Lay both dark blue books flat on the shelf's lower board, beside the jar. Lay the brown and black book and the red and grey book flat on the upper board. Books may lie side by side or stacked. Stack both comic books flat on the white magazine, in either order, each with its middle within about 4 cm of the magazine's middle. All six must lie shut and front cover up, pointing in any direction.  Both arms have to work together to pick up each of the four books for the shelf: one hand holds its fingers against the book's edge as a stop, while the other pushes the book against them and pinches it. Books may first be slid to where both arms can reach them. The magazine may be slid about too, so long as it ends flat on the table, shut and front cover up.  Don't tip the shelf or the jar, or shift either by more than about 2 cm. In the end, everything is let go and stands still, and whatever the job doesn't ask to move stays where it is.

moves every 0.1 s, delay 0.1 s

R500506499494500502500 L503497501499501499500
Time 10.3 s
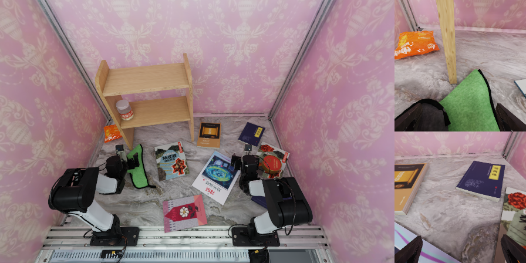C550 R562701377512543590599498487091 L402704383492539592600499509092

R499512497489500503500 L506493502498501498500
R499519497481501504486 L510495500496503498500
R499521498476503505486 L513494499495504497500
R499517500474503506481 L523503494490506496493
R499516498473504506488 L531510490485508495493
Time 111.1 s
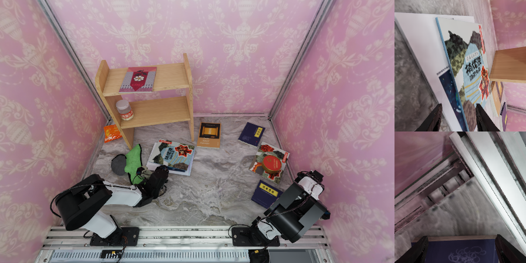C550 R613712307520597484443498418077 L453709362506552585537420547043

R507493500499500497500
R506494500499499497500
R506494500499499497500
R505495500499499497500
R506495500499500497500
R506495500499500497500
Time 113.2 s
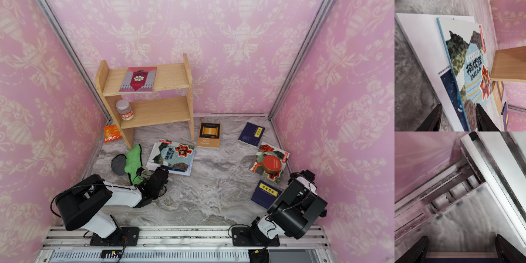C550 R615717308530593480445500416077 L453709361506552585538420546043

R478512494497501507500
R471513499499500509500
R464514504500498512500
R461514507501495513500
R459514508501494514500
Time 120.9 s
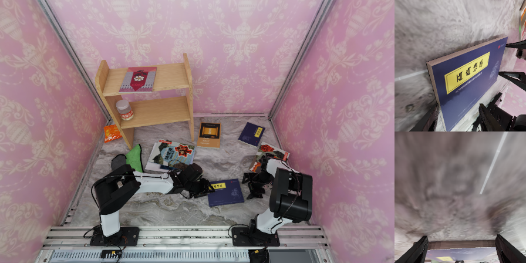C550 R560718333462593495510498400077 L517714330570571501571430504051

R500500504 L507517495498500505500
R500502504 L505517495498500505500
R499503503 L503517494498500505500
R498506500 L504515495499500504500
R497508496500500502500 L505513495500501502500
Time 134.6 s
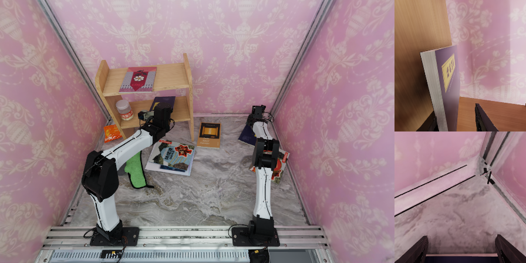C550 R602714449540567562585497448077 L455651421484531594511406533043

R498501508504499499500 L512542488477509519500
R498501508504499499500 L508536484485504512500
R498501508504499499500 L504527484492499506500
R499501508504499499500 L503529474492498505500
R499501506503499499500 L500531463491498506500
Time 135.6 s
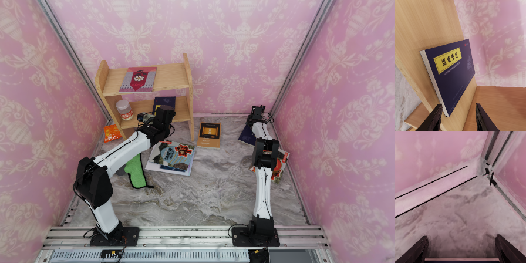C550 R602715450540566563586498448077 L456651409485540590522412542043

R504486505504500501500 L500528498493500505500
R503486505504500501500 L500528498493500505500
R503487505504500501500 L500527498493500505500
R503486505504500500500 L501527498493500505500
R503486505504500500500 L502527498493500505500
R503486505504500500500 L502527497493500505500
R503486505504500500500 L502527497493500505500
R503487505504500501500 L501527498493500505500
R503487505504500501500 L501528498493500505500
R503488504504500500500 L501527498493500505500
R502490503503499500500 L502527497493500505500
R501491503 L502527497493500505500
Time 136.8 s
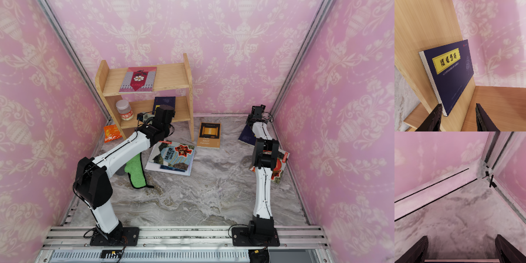C550 R602713451540565565586498448077 L456651409485540590523412542043

R502492502 L502528498493500505500
R501492502 L501528498493500505500
R501492502 L501528498493500505500
R501492502 L501527498493500505500
R501492502 L502527498493500505500
R502492502 L502527497493500505500
R501492502 L502527498493500505500
R500492502 L501527498493500505500
R500493501 L501527498493500505500
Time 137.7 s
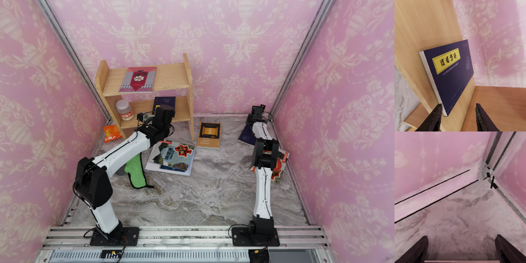C550 R602713451540565565586499449077 L456651409485540590523412542043

R501493501 L502527498493500505500
R500500500500500500500 L500500500500500500500
R500500500
hold
L501503499
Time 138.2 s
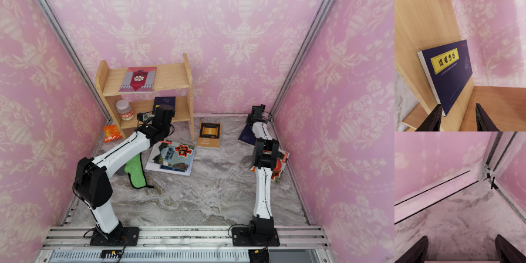C550 R602713452540564565586499449077 L456650409485539591522411541043

L501507499
L501507500
L501507500
R504501501 L501507500
R508502503499499501500 L501508499
R509508507501499500500 L501508500
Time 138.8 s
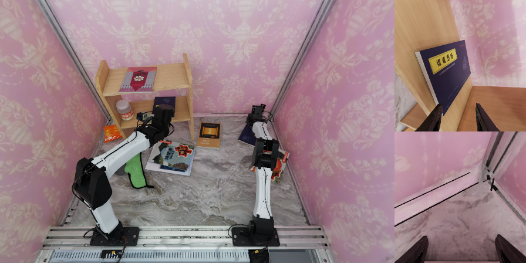C550 R602710453539563567586500449077 L456650409485538591522411541043

R511518509502499500500 L501508500
R507543500496500501500 L501507499
R503559494493499501500 L501507499
R497552491492499502500 L501507499
R500500500500500500500 L500500500500500500500
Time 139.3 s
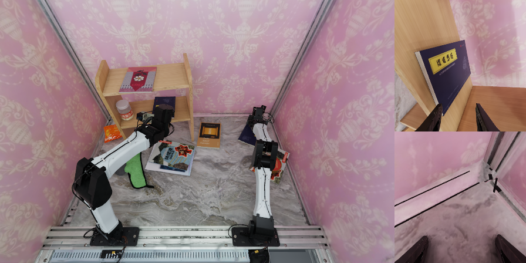C550 R604717454539563567586500449077 L456650409485538591522411541043

R500500500
hold
hold
R500503499
R501505498
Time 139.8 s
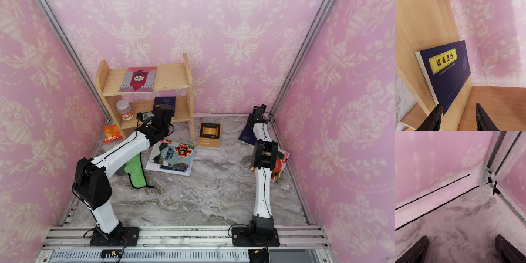C550 R604715455539563567586500449077 L456650409485538591522411541043

R500504498
R501504499
R500504499
R499513499 L500500500500500500517
R498522498500502500500 L500500500500500500517
R496523497 L500500500500500500509
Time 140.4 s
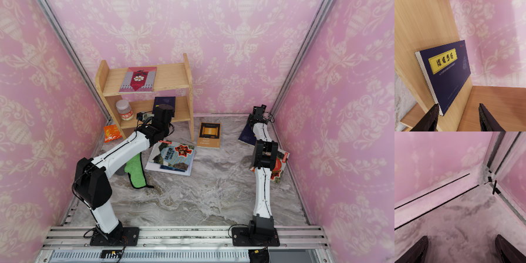C550 R604716455539563567586500449077 L456650409485538591521411541059

R494524495498502500500
R492528489495501501500
R489538481490501502500
R482551463483501504500
R475565446475501507500
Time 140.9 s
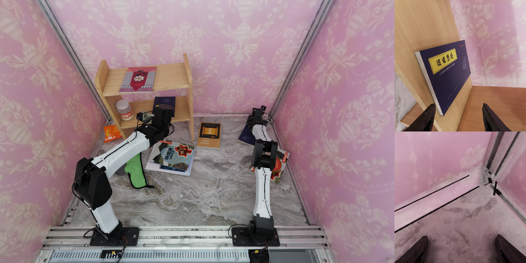C550 R605717455542558570585501448077 L456650409485538591521411541059

R473563439473503509500
R473562439473504509500
R471561434473505509500
R468559429473506509500
R464559424473506509500
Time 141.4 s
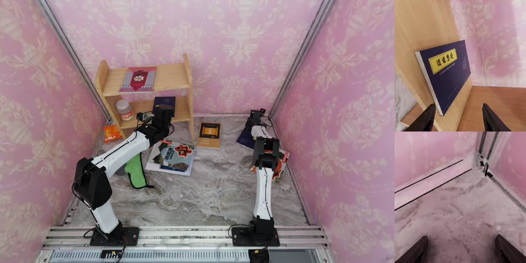C550 R600717444543564563582502443077 L456650409485538591521411541059

R462558422472505509500
R461559419471504509500
R459560416469503509500
R459559416469502509500
R458558416469501509500
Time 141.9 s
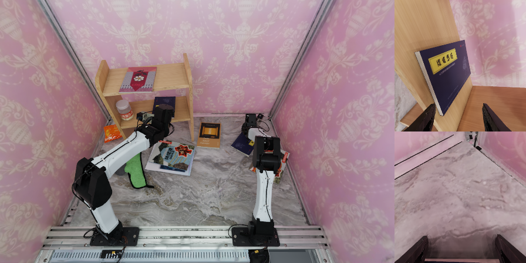C550 R591716430544569557578502437077 L456650409485538591521411541059

R456557416469498511500
R453556416469496512500
R453554417469495512500
R453552418469494512500
R454550419469493511500 L500501497
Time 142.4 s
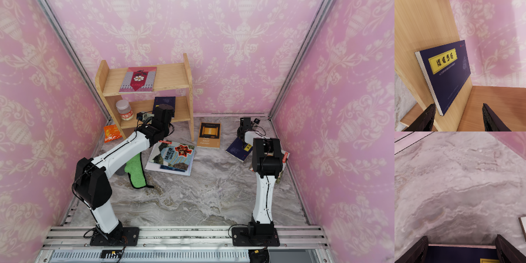C550 R581714418540574554578503438077 L456650409485538591521411541059

R454548419470493511500 L499502495500498500500
R456546419471492511500 L499502487
R457543420472492511500 L498504479499497500500
R458540422472489510500 L502507464498498501500
R459538423472487508500 L508511452497500502500
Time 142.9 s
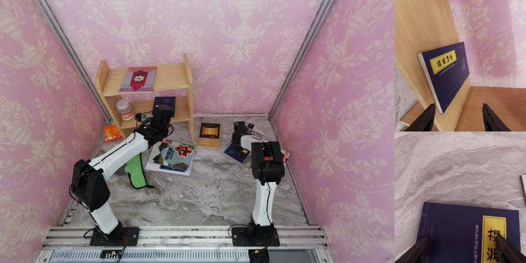C550 R569714405532580550583502444077 L456647405485537592520410539059

R460536423473486508500 L521523447493510505500
R461533423474486507500 L529532448489519507500
R463531424474485507500 L537544454485528509500
R465529425475485506500 L545553457482536511500
R468527425475485505500 L553563452479544512500
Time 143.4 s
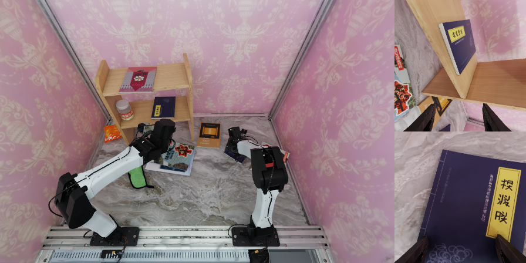C550 R557715393521586547590501457077 L467653387505544590533415540059

R469526424476484504500 L559569445478550513500
R472525424476484504500 L561572437478554511500
R474524423476483503500 L561573433479555509500
R476523423477484503500 L556568427481556506500
R478522422477484503500 L554563423482556503500
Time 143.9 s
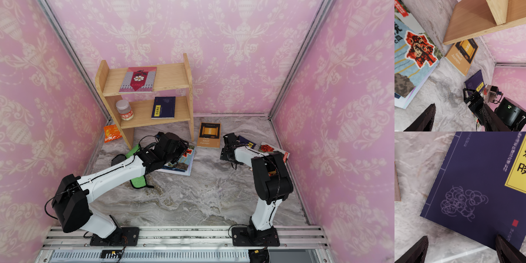C550 R547715378512590541596500473077 L487675366546565560564429529059

R481521422477485502500 L549561420483556501500
R484511432481485501500 L545560418483555499500
R488510434481486501500 L536558421483550498500
R491509437482487500500 L529554425484545497500
R493505448484489500500 L521546439486534498500
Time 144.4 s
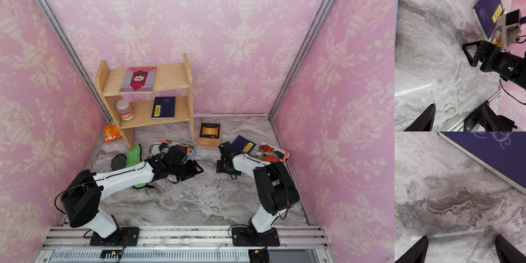C550 R539718360503596527599501489077 L503693340569571511572431499059

R492500459486491500500 L515539452489526499500
R496502468486493500500 L507534468492516500500
R499503475487496500500 L501532480494509501500
R502501484491497499500 L497528485495505503500
R502501492495499499500 L496525487495503504500
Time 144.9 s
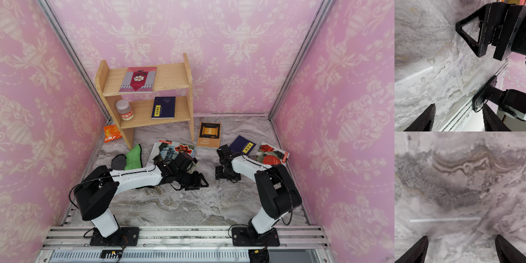C550 R537718352501599516600500495077 L507701331571570493569429490059

R503499500499500500500 L496521488495503504500
R503497506501500500500 L496520488495503504500
R503497508 L496520488495503504500
R502497509501500500500 L496520488495502504500
R503499505 L496521487495502504500
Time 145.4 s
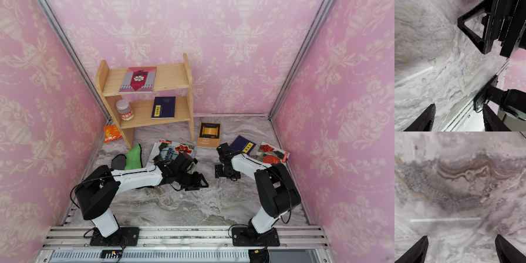C550 R536716355500598518600501495077 L507701331571570493569429489059

R503501500 L496521488495502504500
R503502496499500499500 L496517492495501504500
R503502495500501498500 L495514496496499504500
R503502495 L495514495496499504500
R504502494 L495514495496499504500
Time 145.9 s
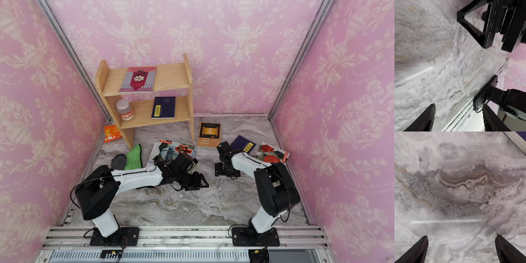C550 R536716356500598519600501495077 L507701331571570493569428489059

R505503494 L496514494495500504500
R504503493 L496514494496500504500
R504503493 L496514494496500504500
R505503492 L496514494496500504500
R505503492 L496514494496500504500
R504503492 L496514494496500504500
R504503492 L496514494496500504500
R505503492 L496514494496500504500
R505503492 L496514494496500504500
R504503492 L496514495496500504500
R504503492 L496512496496499503500
R505503492 L496509496497499502500
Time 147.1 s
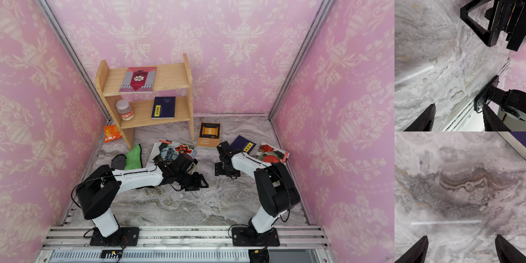C550 R536716357500598520600501495077 L507702331570571492570429490059

R505503492 L497506496
R504503492 L497506497
R504503492 L497506497
R505503492 L497506497
R505503492 L497506497
R504503492 L497506497
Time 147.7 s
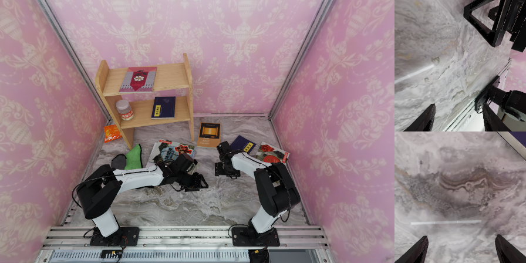C550 R536716357500598520600501495077 L506703331570571492571430492059

R504503492 L498505497
R505503492 L500502498
R504503492
R504503492
R505503492
R508492491498501498500
R511482489497501497500
R513476495497502496500
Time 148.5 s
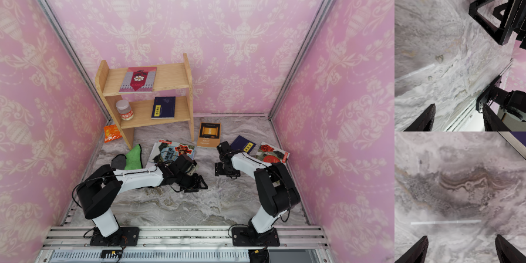C550 R537715356501598518600500495077 L506704330569571492571430492059

R513473504498503496500
R518480516500508497500
R523489522500511497500
R532497533499515496500
R537501542499518496500
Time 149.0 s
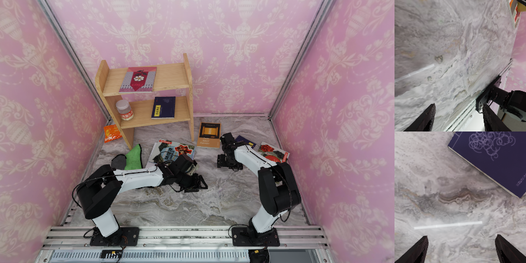C550 R542707366503598522599500486077 L506704330570571492571430492059

R544500553500522495500
R549500558501524495500
R553502559501525495500
R556504556500525496500
R558508550499525496500
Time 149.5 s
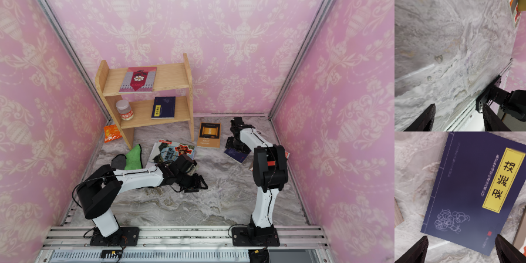C550 R560707395513596525590499457077 L506704330570571492571430492059

R559510547499525496500
R553511538498522496500
R546511531498519497500
R533509519497514498500
R523507513498510498500
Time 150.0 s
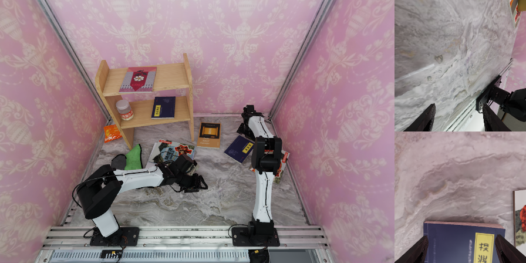C550 R580709417522594526576500435077 L506704330570571492571430492059

R514507506498506498500
R510509504499504498500
R507509499498503499500
R506509496498503499500
R502507493497501499500
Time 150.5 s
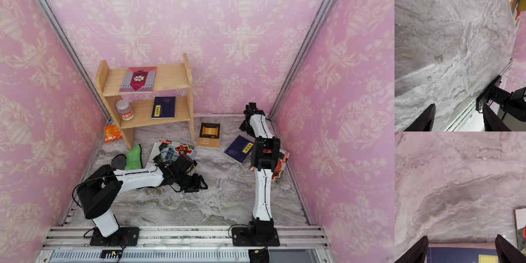C550 R583710421523593527574501433077 L506704330570571492571430492059

R497506491496499500500
R498506491496499500500
R498506491496500500500
R500506491496500500500
R500506491496500500500
R500506491496500500500
R500506491496500500500
R500506491496500500500
R500506491496500500500
R500504493
R500501496
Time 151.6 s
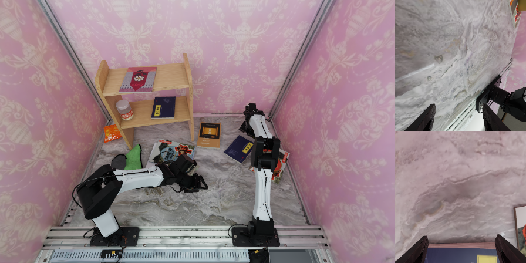C550 R582711419523594524574499433077 L506704330570571492571430492059

R500500498
hold
hold
hold
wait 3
R501498500
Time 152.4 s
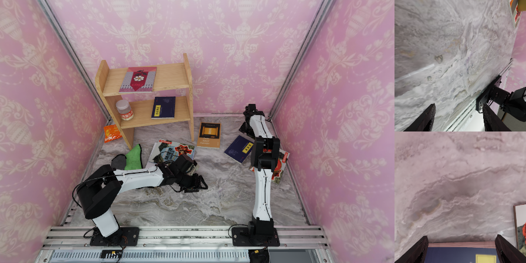C550 R582712419523595523574499433077 L506704330570571492571430492059

R501498500
R501498500
R503505502
R507512504
R506518505501499500500
R504523507502499500500
R503531503501500500500
R501535501500500501500
R496525501
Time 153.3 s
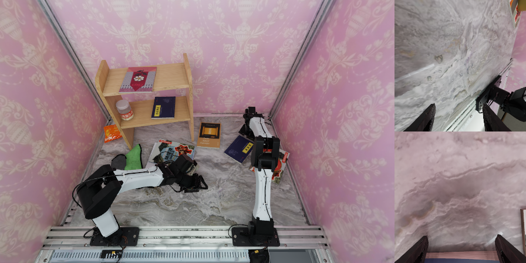C550 R583717418523594524575499433077 L506704330570571492571430492059

R492520500
R486523491496500503500
R482526483493500505500
R477527473489498506500
R471528464484496507500
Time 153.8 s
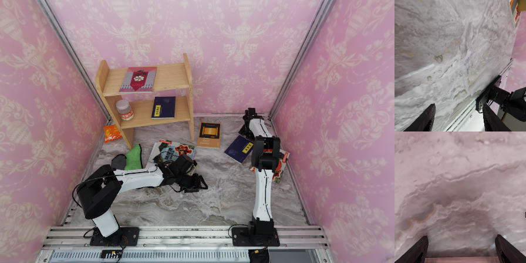C550 R583718419524593527574501433077 L506704330570571492571430492059

R467527461482493509500
R465526459481491509500
R461524459482490510500
R458523459483488510500
R455523456483488510500
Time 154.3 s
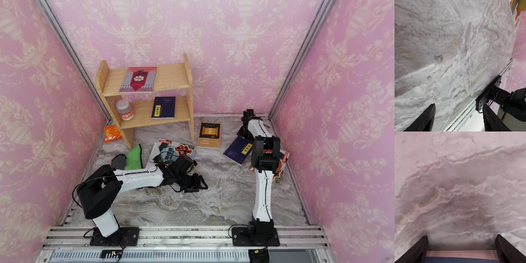C550 R578718415520595525577501436077 L506704330570571492571430492059

R455522454483487509500
R456521454483487509500
R459519454483488509500
R461519455484488508500
R463518455486488507500
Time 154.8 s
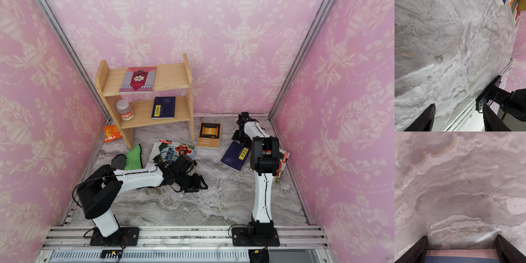C550 R568718407514597522584501445077 L506704330570571492571430492059

R464517454487488506500
R465516454487488505500
R466516455488489505500
R468515455488489504500
R470514455488489504500
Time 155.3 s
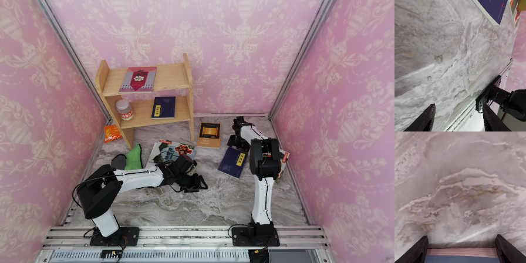C550 R559718397510598520589500454077 L506704330570571492571430492059

R471514455488488504500
R472513455489488504500
R473512454489488503500
R474512454490489503500
R500500500500500500500
